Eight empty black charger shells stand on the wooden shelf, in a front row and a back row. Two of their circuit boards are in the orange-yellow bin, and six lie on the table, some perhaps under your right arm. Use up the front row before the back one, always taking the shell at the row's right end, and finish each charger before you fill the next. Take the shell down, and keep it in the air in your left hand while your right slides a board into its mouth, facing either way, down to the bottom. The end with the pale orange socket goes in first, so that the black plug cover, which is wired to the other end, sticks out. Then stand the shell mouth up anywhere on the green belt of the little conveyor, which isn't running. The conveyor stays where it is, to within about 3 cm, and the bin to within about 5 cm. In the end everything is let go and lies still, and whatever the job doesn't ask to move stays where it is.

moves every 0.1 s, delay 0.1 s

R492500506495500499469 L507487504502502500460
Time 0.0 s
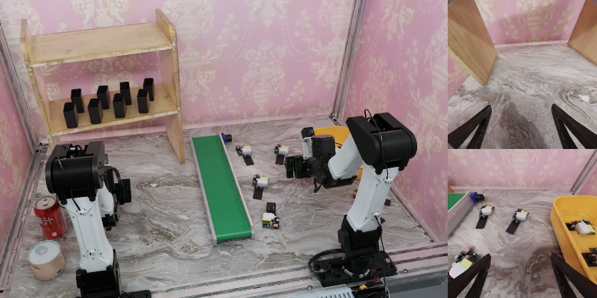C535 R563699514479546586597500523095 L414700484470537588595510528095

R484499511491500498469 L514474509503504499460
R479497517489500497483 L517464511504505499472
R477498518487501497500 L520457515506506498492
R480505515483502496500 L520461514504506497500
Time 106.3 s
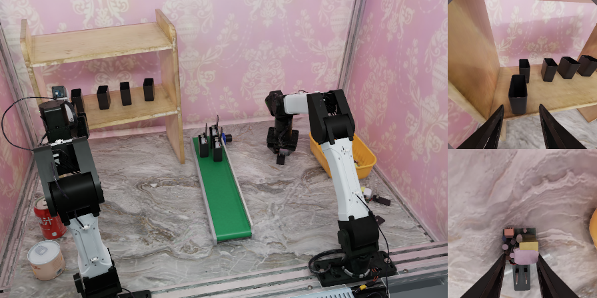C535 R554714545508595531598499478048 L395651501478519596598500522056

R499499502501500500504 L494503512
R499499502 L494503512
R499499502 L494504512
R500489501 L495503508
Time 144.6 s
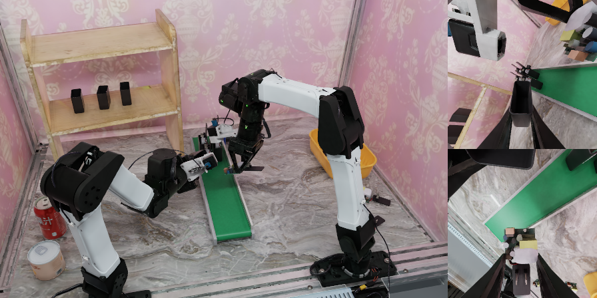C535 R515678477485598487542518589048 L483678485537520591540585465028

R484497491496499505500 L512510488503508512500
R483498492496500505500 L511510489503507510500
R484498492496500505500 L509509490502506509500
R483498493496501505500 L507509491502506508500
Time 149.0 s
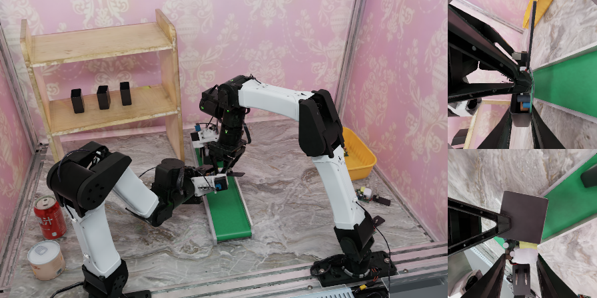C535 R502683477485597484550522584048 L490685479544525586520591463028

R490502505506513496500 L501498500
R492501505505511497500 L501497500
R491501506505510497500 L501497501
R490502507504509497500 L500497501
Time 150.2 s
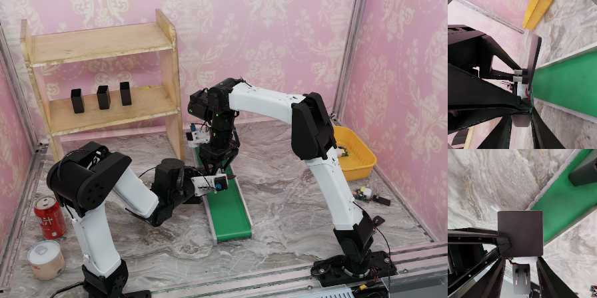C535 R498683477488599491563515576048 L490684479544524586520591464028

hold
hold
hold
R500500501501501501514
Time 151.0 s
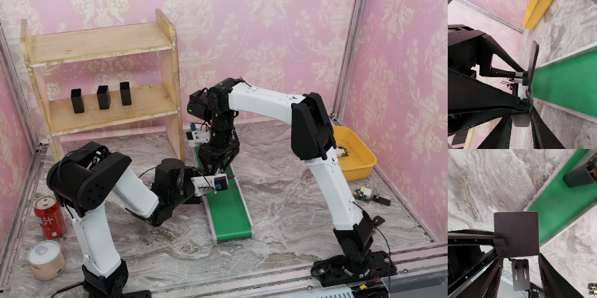C535 R498684478490599493564512576055 L490685479544525586520591463028

R499499498
R499499498
R500496498 L501498501
R502494497500500504500 L501497501
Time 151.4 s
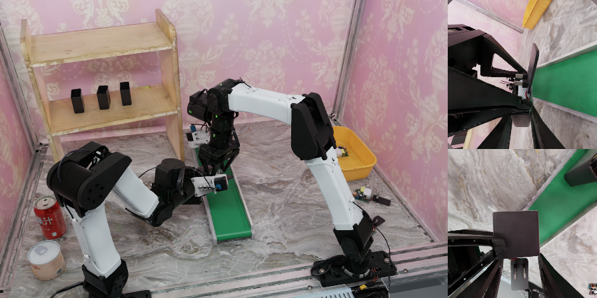C535 R498685478490599492564512576055 L489685479544525586520591463028

R503492497501500505500 L501497501
R504490497502501506500 L501497501
R504487499503501506500 L500498501
R504486500503501506500
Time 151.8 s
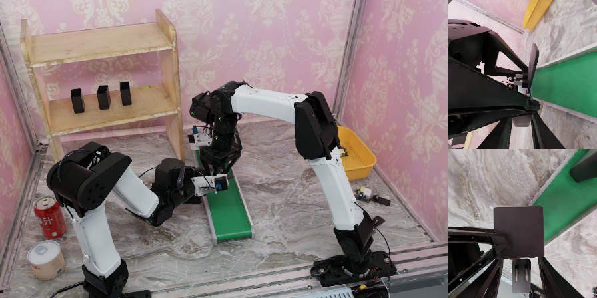C535 R499684476486599492563515576055 L490684479545524586520591464028

R505487501503501505500
R505489501503501505500
R505490501502501503500
R504492502502501502500
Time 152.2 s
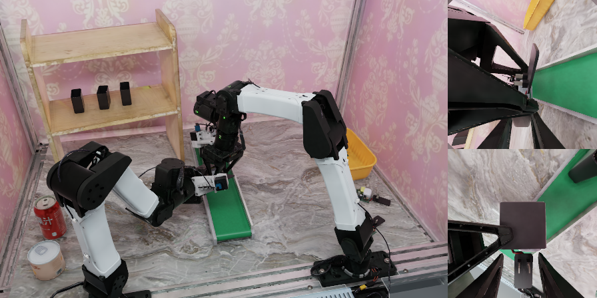C535 R500683475482598493563517576055 L490684479545524586520591464028

R503492504
R503493503
R504493503
R504493503
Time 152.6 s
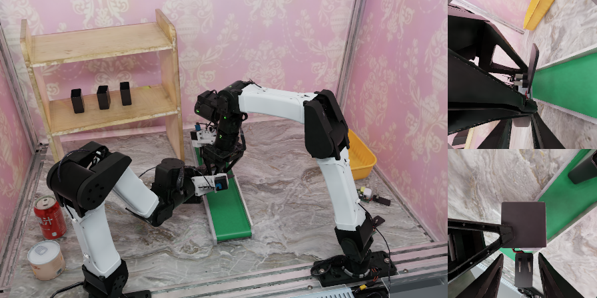C535 R500683475481598494563517576055 L490684479545524586520591464028

R504493503
R504495502
R503497501
hold
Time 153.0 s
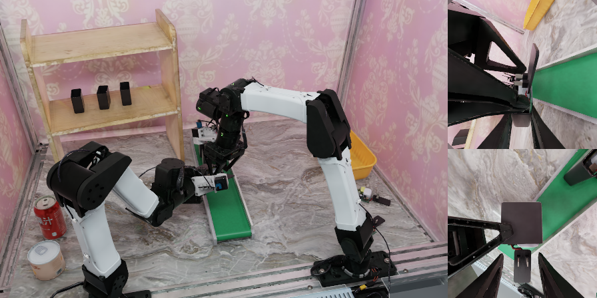C535 R500681476480598495563517576055 L490684479545524586520591464028

hold
hold
hold
hold
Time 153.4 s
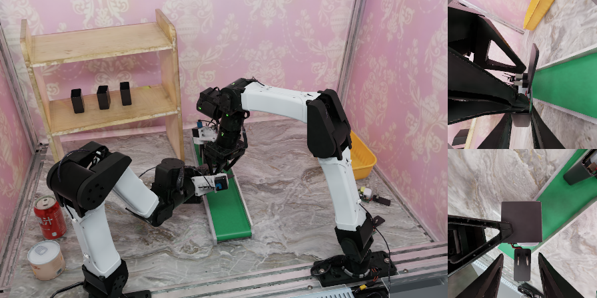C535 R500681475480598495563517576055 L490684479545524586520591464028

hold
R499500500500500500494
R499500501500500500494
R499500501500500500488
R499500501500500501488
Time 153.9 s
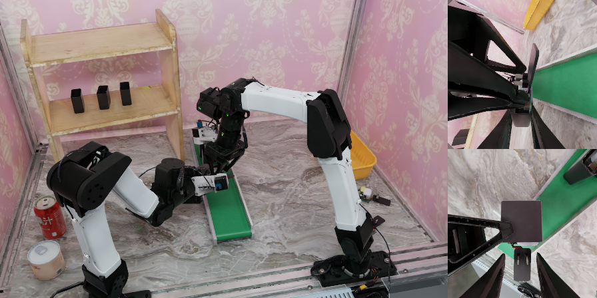C535 R500681475480598495563517576043 L490684479545524586520591464028

R499500501500500500488
R499501500500500500491
R500501500500500500495
hold
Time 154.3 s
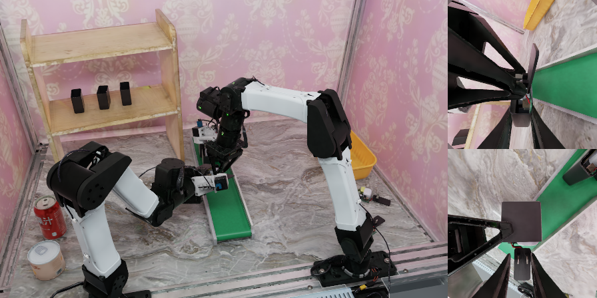C535 R500680476480598495563517576031 L490684479545524586520591464028

hold
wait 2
R496504502503501503500
R491507506506501507500
R487508509509502511500
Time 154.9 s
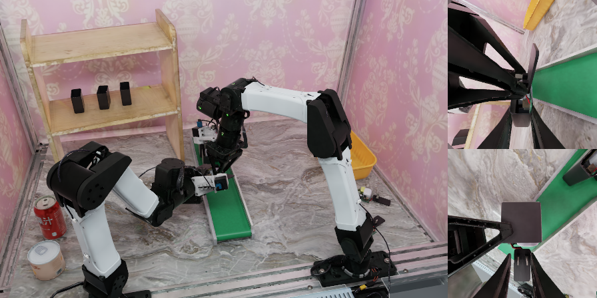C535 R500682476480598495563517576031 L490684479545524586520591464028

R482505512511503514500
R483498511510502512500
R485495510508502509500
R492479510506503506500
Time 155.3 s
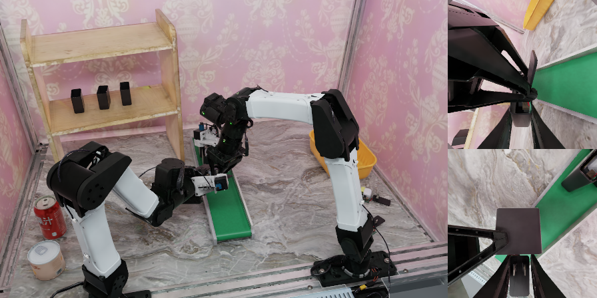C535 R498685478471596503563517576031 L490684479545525586520591464028

R499467509504505504500
R502459508503506503500
R513464513503513502500
R528478517502520500500
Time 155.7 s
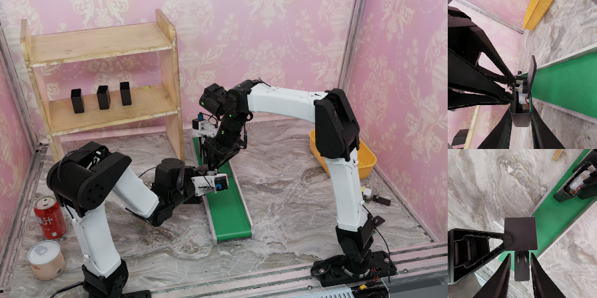C535 R497676481468594507566517573031 L490684479545525586520591464028

R539493521501525497500 L504498505499495494500
R541501524502528497500 L508496510498491487500
R540506524502528497500 L511495515496486481500
R539507525502528497500 L509495518495483478500
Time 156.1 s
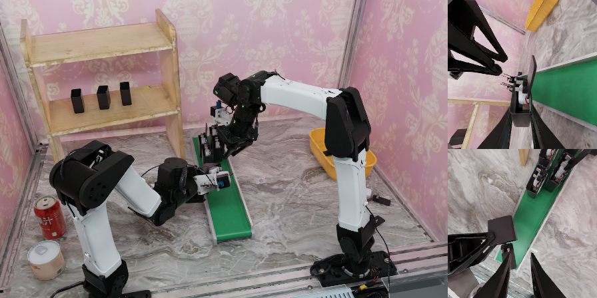C535 R509675487474595515583514554031 L493684481543523587529588463028

R536504527504528499500 L506493519495481476500
R536502529504529499500 L504492519495480475500
R536502528505529499500 L504493519495480475500
R536502528505529499500 L504495518495480475500
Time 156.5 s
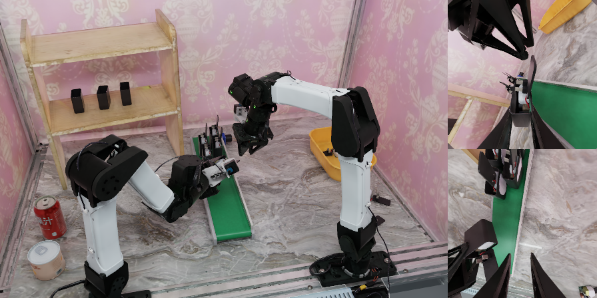C535 R521677495483596522595510529031 L498681486534518592552578465028

R537504527505529499500 L503497518494479475500
R538504528505529499500 L502500518494479475500
R538503528505529498500 L501504518493479476500
R538503528505528498500 L500509518492480477500
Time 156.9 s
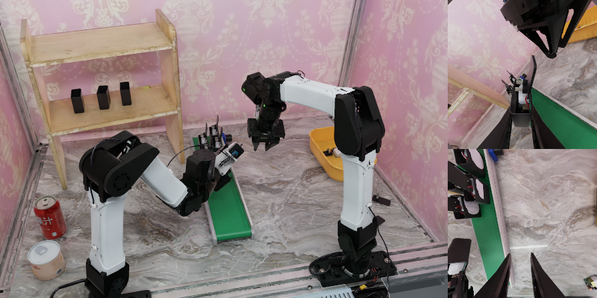C535 R533678503492596528600508501031 L501677492523514596575560473028

R538504527505528498500 L498515518491480478500
R538506528504528497500 L497517518491480478500
R539508528504529497500 L496521517491480478500
R538511529503529496500 L495524515491481479500
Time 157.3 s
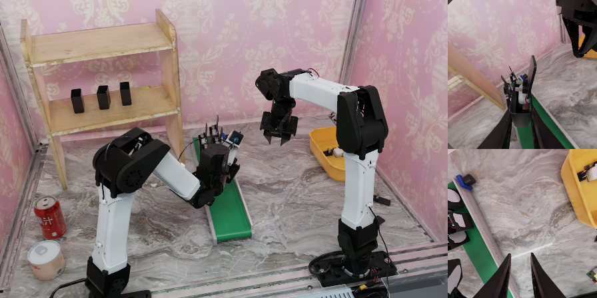C535 R545679510502595532596507474031 L503677499511515598591539484028

R538510530503529496500 L493527514491481479500
R538508531504529496500 L492529513491481479500
R539507529503529496500 L491530512491480479500
R540508527503529496500 L490530511492480479500
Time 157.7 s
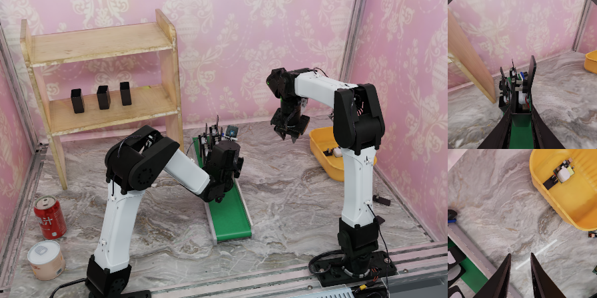C535 R556681519513594532585506448031 L504681504500520598599515497028

R540509526502529496500 L489530510493484485500
R541510525502529495500 L488530509494488491500
R541509525501529495500 L489529508495491497500
R541510523501529495500 L489527508496493500500
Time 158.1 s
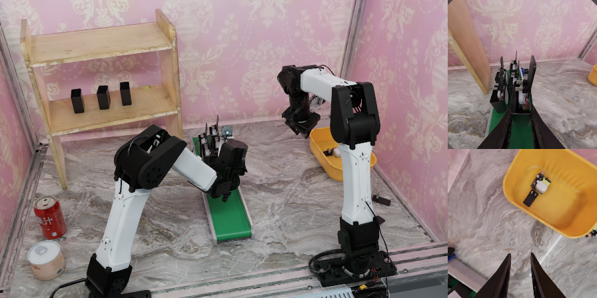C535 R568682528523593529567506426031 L504686507494525597600500506028

R542510522501529495500 L488523507497494502500
R542511520500529495500 L489521505498495502500
R541511519499528494500 L490520503499496502500
R540511518499527494500 L492519502499496502500
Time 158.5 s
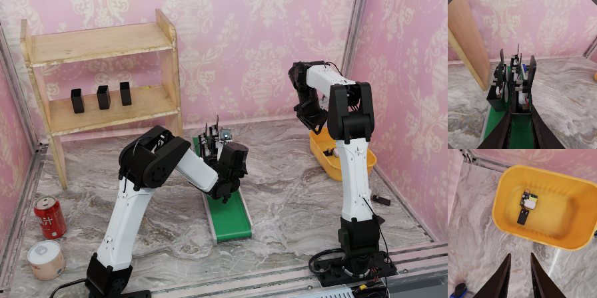C535 R580684538532592524544508410031 L503690508493526596600499508028

R536511513498524494500 L492518502499496502500
R532511508497522495500 L491519501499496502500
R527511504497518495500 L491516501499497503500
R523512502496514495500 L491514501499497503500
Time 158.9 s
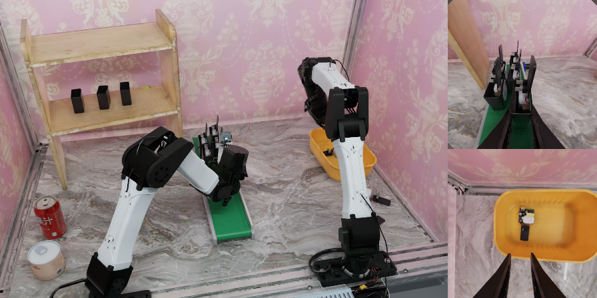C535 R589685545537591518523510403031 L503693509493526596600499508028

R519514499495509495500 L491513501499497503500
R516514499495505496500 L491513500499497503500
R514516498495503496500 L491514500498497503500
R512515499496502496500 L491514500498497504500
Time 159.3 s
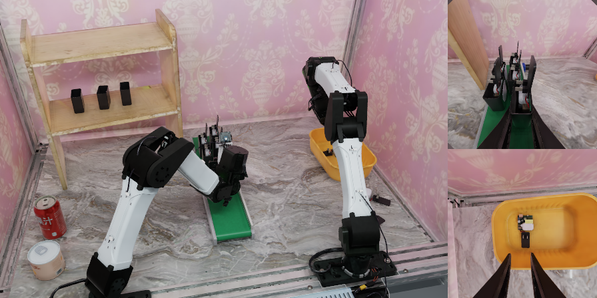C535 R593687545539591514516508402031 L503693509492526596600498508028

R509513500497501496500 L491514499498497504500
R508515501497501496500 L492510499498497503500
R508518501497500496500 L494505498499498502500
R508520500497500496500 L497502499
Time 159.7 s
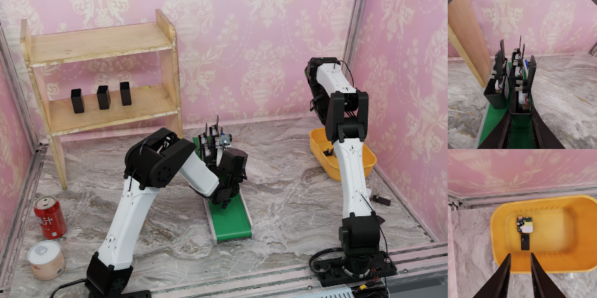C535 R594687546539591515516509402031 L502695509490527596599500510028

R509522500497500496500 L498501499
R507514501498500497500
R506507502499500497500
R505504501499500497500
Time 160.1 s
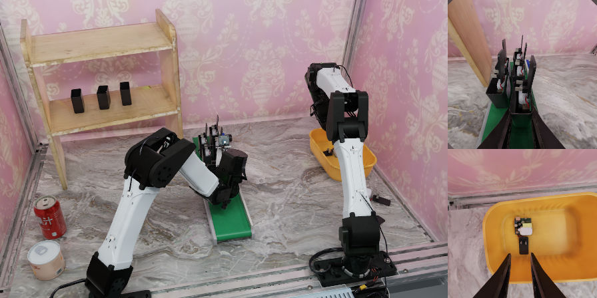C535 R595692546540591512515507401031 L501696509489527596599501511028

R505504501499500497500
R505504501499500497500
R505504501499500497500
R504504501499499497500
R503504501499499497500
R502505500
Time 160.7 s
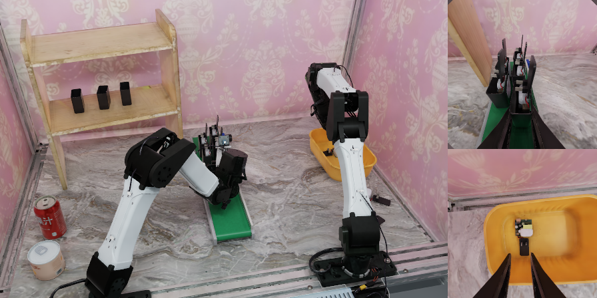C535 R596691546541590513515507401031 L501696509489527596599501511028

R501505499
R500505498
R500505498
R499504498
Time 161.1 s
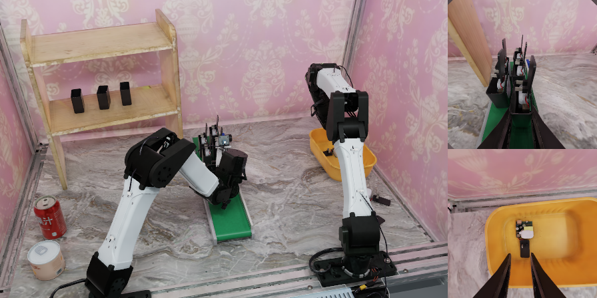C535 R596692546543590513516507401031 L501696509489527596599501511028

R499503499
hold
hold
hold
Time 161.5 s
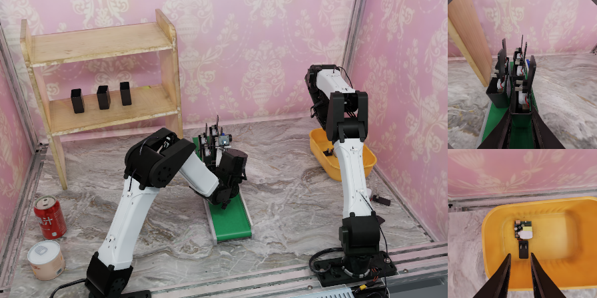C535 R596693546543590512516506401031 L501696509489527596599501511028

hold
R502512500498500501533 L500500500500500500519
R504524499495500501533 L500500500500500500519
R506532499494500501517 L500500500500500500512
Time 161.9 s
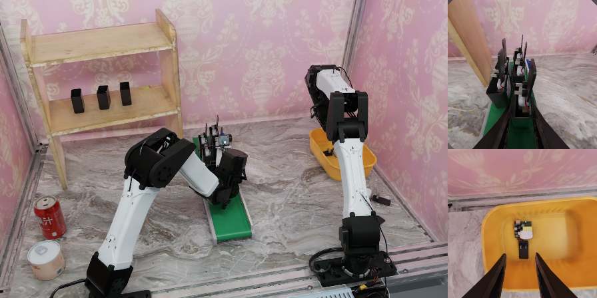C535 R596695546543590511516504401064 L501696509489527596599501511045

R507534499494500501500
R506527500496500502500 L501489491
R505520503 L502478482
R503515504 L499466476
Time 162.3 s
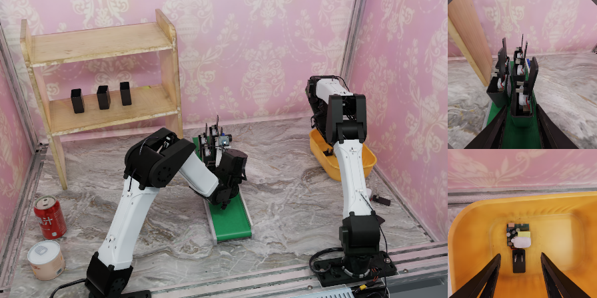C535 R599705545543590505516498401064 L500696508488528595599503512045

R502514503 L497455475503499499500
R501513502 L487458483503498498500
R501512502 L475468490502498499500
R501510503 L467478497
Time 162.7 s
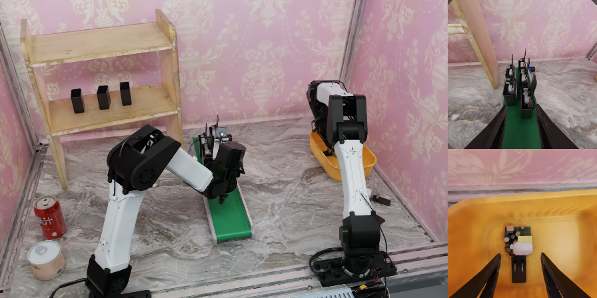C535 R600709545543590505516497401064 L497682501489525596599501512045

R501509503 L462481501501498500500
R501510502 L464480504
R501511501 L468478504
R500508501 L470477505502503500500
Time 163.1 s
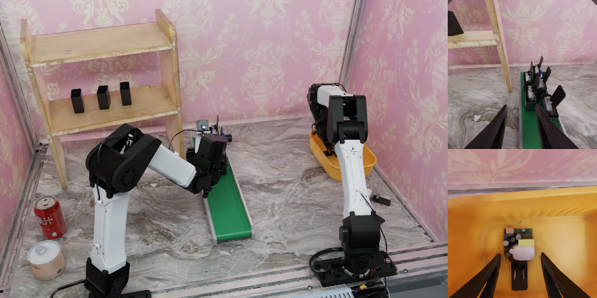C535 R600711545543590505516498401064 L483677502483525595599501517045

R499505502 L471477505502503500500
R499503501 L471478504501503501500
R499503500 L472478504501503501500
R499503500 L471478504501504500500
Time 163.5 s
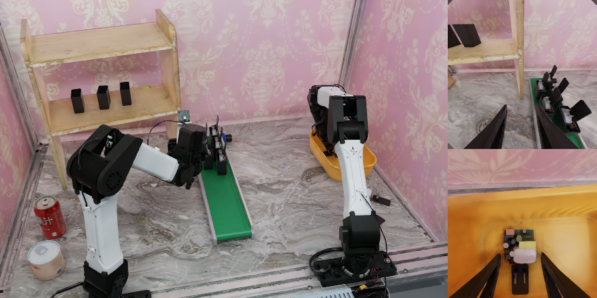C535 R601712546543590506516499401064 L470669504481523595598501519045

R499503500 L471479504501504500500
R499502499 L471481504501504501500
L472481504501504501500
L473481504501504501500
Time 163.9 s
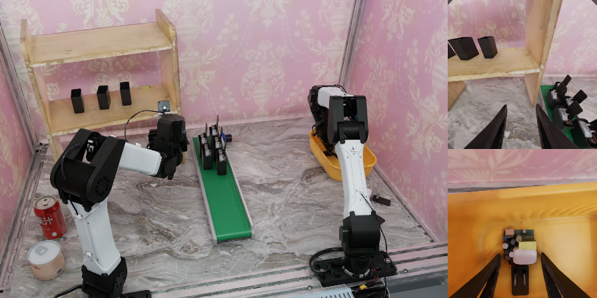C535 R601712546542591505516499401064 L457663505478521595598501522045

L473481504501505501500
L473480505501505501500
L473478505501505500500
L474477509502505500500
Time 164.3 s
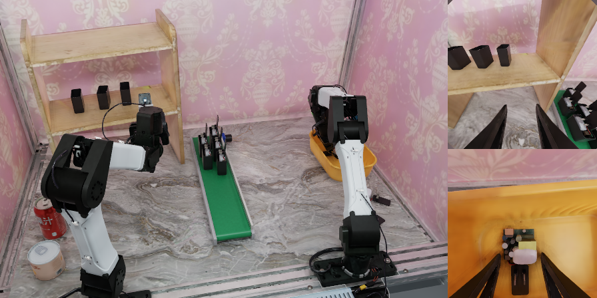C535 R600713546541591505516499401064 L442658506476522595597502524045

L476473514503505500500
L481472521504505500500
L486474527504505500500
L493483530503505500500
